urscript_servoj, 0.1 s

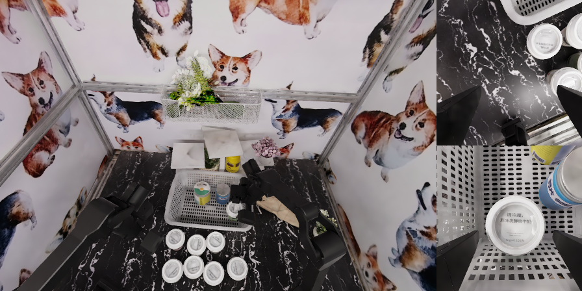R joints 23 104 77 -53 -19 -61, 321 -111 96, 3 37 -93, 100 -9 0, 82. L joints -25 62 64 -81 0 2, 166 224 191, 18 -9 -98, -47 -88 0, 82. Camera -91 -11 893, 69 -1 -72, 1 -100 3
servoj([0.3952, 1.8134, 1.3454, -0.9212, -0.3346, -1.0591]) # right
rq_move(13) # right
servoj([-0.4419, 1.0786, 1.1206, -1.4102, 0.0072, 0.0400]) # left
rq_move(11) # left

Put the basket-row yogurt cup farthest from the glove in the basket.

servoj([0.3854, 1.7990, 1.3747, -0.9708, -0.3344, -1.0697]) # right
rq_move(11) # right
rq_move(9) # left
